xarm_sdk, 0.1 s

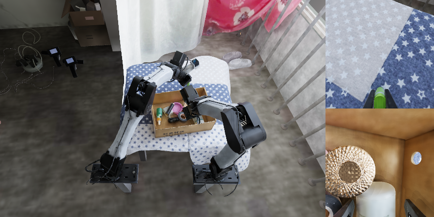R 313 -159 42, 44 -23 -87, 22 -91 35, 67. L 515 -133 58, 34 -59 -73, -87 -50 -1, 14. Camera -198 34 901, 52 -2 -85, 1 -100 2
right.set_servo_cartesian([313.4, -158.7, 41.5, 158.2, -20.4, 21.6])
right.set_gripper_position(602)
left.set_servo_cartesian([514.8, -133.5, 58.1, -179.5, -42.7, -60.6])
left.set_gripper_position(124)

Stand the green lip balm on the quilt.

right.set_servo_cartesian([306.7, -162.1, 29.5, 158.7, -18.3, 21.9])
right.set_gripper_position(240)
left.set_servo_cartesian([514.0, -131.6, 57.7, -178.9, -43.0, -61.0])
left.set_gripper_position(471)
